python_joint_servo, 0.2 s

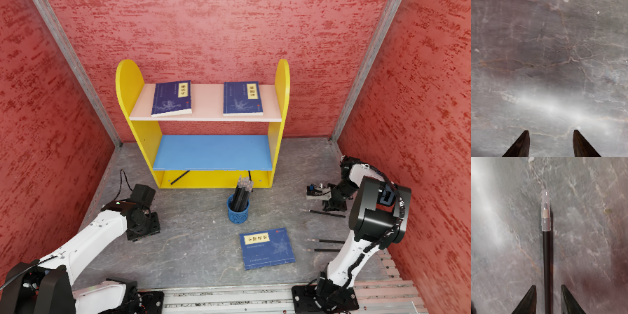R joints -22 106 69 -56 -12 -100, 304 -393 52, 4 20 -98, 97 -22 0, 23. L joints -12 69 40 -49 -7 -31, 218 281 75, 22 8 -97, 33 -94 -1, 41. Camera -125 -22 855, 66 -2 -75, -3 -100 0
right.servo_j([-0.386, 1.844, 1.213, -0.981, -0.207, -1.740])
right.gripper.move(0.023)
left.servo_j([-0.210, 1.209, 0.703, -0.862, -0.129, -0.535])
left.gripper.move(0.041)

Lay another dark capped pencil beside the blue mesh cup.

right.servo_j([-0.388, 1.884, 1.170, -0.913, -0.207, -1.751])
left.gripper.move(0.042)
